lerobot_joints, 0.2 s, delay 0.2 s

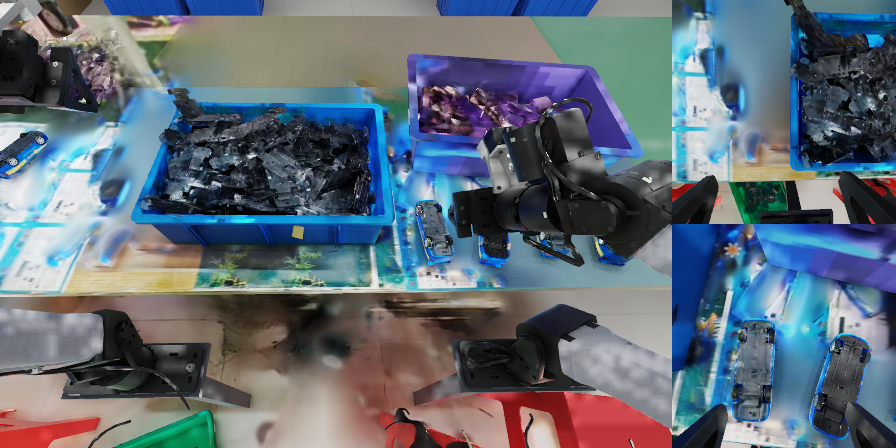R joints 23 47 39 -48 11 13, 217 -246 130, 57 5 -82, 12 -99 2, 87. L joints 13 76 98 -85 7 12, 270 356 298, 45 0 -89, -1 -100 0, 92. Camera -84 0 556, 54 -2 -84, -1 -100 1
{"right_j1.pos": 23.1, "right_j2.pos": 46.9, "right_j3.pos": 38.9, "right_j4.pos": -47.7, "right_j5.pos": 10.9, "right_j6.pos": 12.6, "right_grip.pos": 95, "left_j1.pos": 12.9, "left_j2.pos": 76.2, "left_j3.pos": 97.9, "left_j4.pos": -84.8, "left_j5.pos": 6.8, "left_j6.pos": 11.8, "left_grip.pos": 100}

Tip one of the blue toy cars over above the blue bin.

{"right_j1.pos": 36.6, "right_j2.pos": 44.8, "right_j3.pos": 28.1, "right_j4.pos": -35.1, "right_j5.pos": 22.9, "right_j6.pos": 25.6, "right_grip.pos": 93, "left_j1.pos": 12.9, "left_j2.pos": 76.2, "left_j3.pos": 97.9, "left_j4.pos": -84.8, "left_j5.pos": 6.8, "left_j6.pos": 11.8, "left_grip.pos": 100}
